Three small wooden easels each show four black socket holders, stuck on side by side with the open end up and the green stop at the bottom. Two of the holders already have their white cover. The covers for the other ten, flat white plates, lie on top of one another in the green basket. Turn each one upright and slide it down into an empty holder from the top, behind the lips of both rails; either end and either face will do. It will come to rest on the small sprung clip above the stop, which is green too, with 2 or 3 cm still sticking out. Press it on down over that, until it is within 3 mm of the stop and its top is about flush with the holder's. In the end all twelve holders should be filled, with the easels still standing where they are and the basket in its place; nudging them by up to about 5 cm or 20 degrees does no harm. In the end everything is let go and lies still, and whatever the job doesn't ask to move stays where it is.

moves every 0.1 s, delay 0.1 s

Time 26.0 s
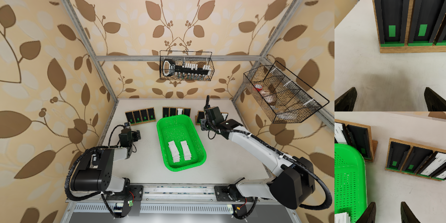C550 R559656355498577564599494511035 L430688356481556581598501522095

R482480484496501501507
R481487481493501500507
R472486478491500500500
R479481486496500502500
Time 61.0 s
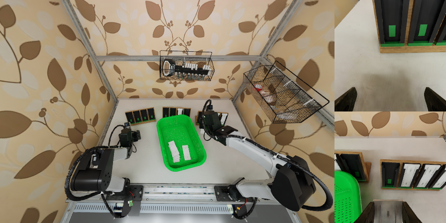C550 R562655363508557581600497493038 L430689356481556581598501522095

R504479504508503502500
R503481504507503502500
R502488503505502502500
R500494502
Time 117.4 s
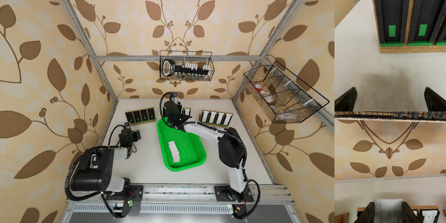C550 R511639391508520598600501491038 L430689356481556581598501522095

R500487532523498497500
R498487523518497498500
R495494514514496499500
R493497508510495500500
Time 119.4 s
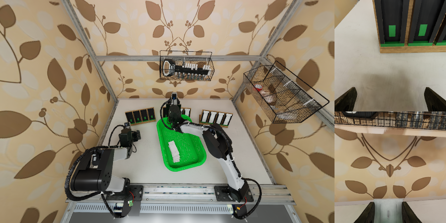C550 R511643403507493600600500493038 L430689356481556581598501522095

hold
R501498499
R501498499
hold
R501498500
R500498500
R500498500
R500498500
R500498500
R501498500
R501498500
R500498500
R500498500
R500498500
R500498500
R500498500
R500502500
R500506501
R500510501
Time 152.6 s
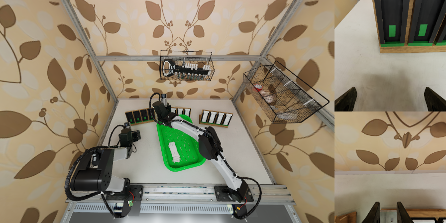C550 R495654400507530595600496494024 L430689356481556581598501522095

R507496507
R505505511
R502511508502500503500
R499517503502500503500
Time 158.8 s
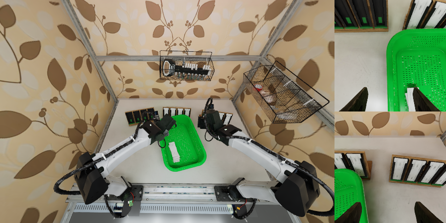C550 R563650358509560580600496492074 L486654341491579560598496520063

R531474491505499503511 L518507478488496505494
R538476488504500503506 L528510476486497504500
R530474492506500502500 L521509479488498504500
R528474492506499502511 L516517480489497503500
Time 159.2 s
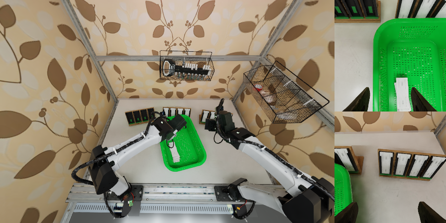C550 R574649353509563577600498490084 L496654338491584554598497521058

R528477492505498502511 L513524480489497503500
R532478491505499502506 L516529481489497503500
R529476492506499501500 L517527483489498503500
R520476495506498501500 L512524486491498502500
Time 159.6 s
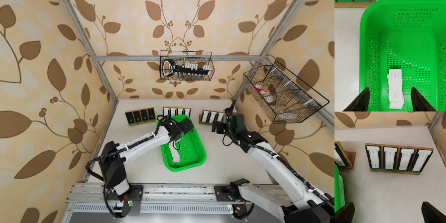C550 R583648347509566575599499489093 L503660334490588547597499523058

R515477499507497500500 L507519488493499502500
R513478501507498500500 L503517490495499502500
R512477503508498500500 L502517491495499503500
R511475504509499500500 L500519491495499504500
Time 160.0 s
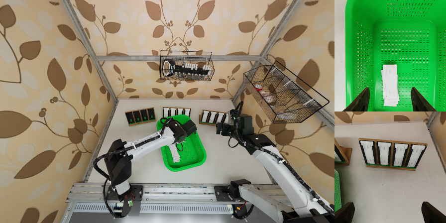C550 R588649344507568573600499491093 L507664332492590544597498524058

R510475505509499500500 L499520491495500505500
R510475505510500500500 L498519490495500505500
R510475505510500499500 L497519490495500505500
R510474505510500499500 L496520490494500505500
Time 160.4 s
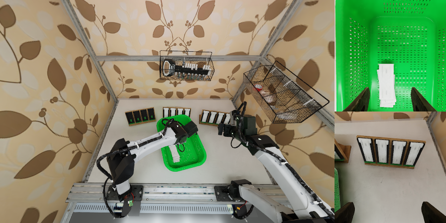C550 R590649342506569572600500492093 L509667332492590543597497524058

R509474507510500499500 L494518490495500505500
R507474508510500499500 L493515490495500506500
R506474510511500499500 L492512491495500506500
R506473510511501499500 L492511491496500506500
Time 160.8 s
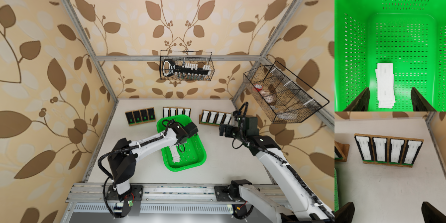C550 R591649341506570571600500492094 L510669332493590542597497524058

R506473510511501499500 L492511491496500506500
R506473510511501499500 L493510491496500506500
R505474510511501500500 L492510492496500506500
R503476510510500500500 L492507494497500505500
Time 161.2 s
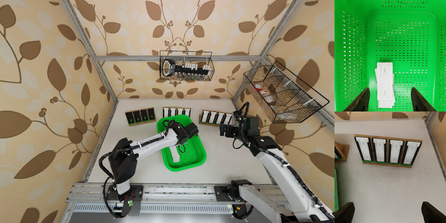C550 R592648341507569572600499491094 L510670331492591541597498524058

R501480510508500500500 L493504495498500503500
R500486507506500500500 L496501497
R500493504 L498500499
hold
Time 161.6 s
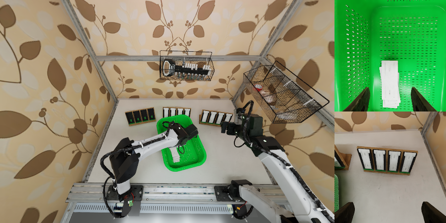C550 R592643344507563577600500491094 L508672330488591539597502524058

L500498500
L500498500
L501498500
L501498500
L501498500
L501498500
L501498500
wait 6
L500506502497500499500
L499514504494500498500
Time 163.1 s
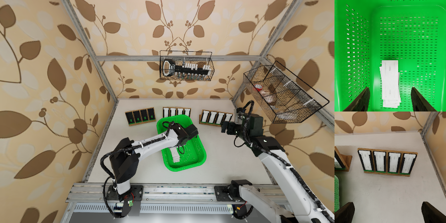C550 R592642344507562578600500491094 L508672330488592539597502524058

L497526507490500497500
L496535509487501497500
L496538510487501498500
L500532507490502499500
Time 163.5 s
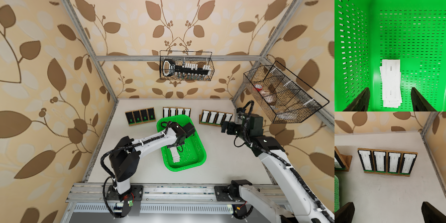C550 R592642344507562578600500491094 L507677330491595531597501525058

L502528504492503499500
L502525503494503499500
L500525504495502499500
L499525505496501500500
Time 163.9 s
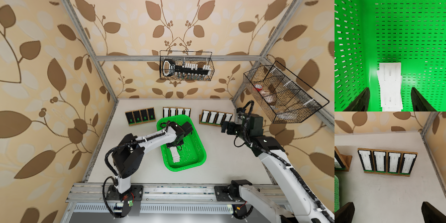C550 R592642344507562578600500491094 L508682331494597524597500524058

L499523505497501500500
L499518505
L499518504
L499519504
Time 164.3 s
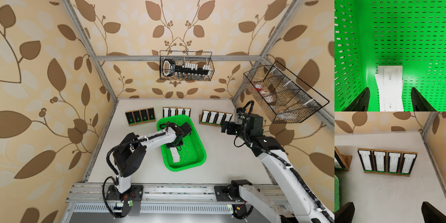C550 R592642344507562578600500491094 L507686331495597522597500524058

L498521504
L498519504498501502500
L498516504
L498513504
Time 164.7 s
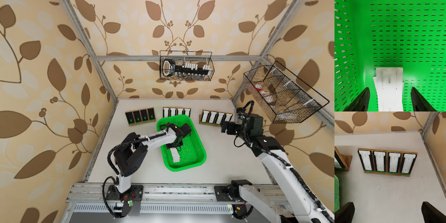C550 R592642344507562578600500491094 L508688331495597522597500524058

L497512504
L497512504
L497512503
L497510503
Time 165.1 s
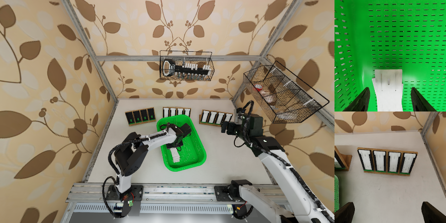C550 R592643344507562578600500491094 L508689331495598522597500523058

L498506501
L499502501
hold
hold
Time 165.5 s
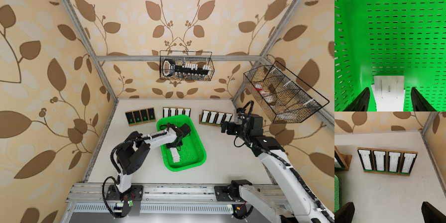C550 R592643344507562578600500491094 L507691332494598521597501523058

hold
L500500500500499500476
L500500500500499500476
L500500500500499500487
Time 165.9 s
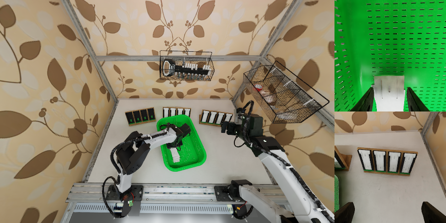C550 R592643344507562578600500491094 L507691332494598521597501523042

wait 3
L499486500500500500506
L499472500
L497451503503500501500
L496434508507500501500
